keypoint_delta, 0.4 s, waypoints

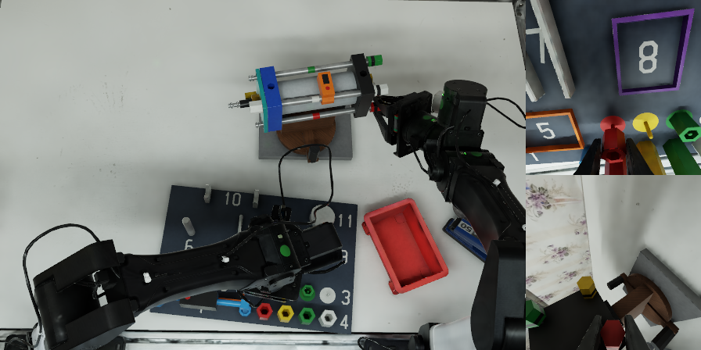R 214 863 444, -48 54 69, 10 81 -57, 19. L 17 947 148, 0 100 -1, 98 0 -20, 20. Camera 990, 1 94 34, 100 -1 0

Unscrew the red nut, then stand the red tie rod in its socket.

R500500500502515489498485511 L499509499481501505520501497
